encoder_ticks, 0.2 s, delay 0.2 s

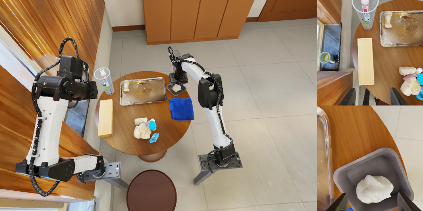R joints 19 139 125 -65 0 13, 491 -144 59, 18 7 -98, 11 -99 -5, 63. L joints -12 72 98 -83 -7 -11, 260 274 331, 55 1 -84, 1 -100 0, 43. Camera -193 2 900, 53 -2 -85, -7 -100 -3
2261,3628,3473,1304,2046,2193,63,1909,2864,3158,1101,1969,1925,43

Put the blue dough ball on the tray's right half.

2331,3502,3342,1278,2034,2292,63,1909,2864,3158,1101,1969,1925,44
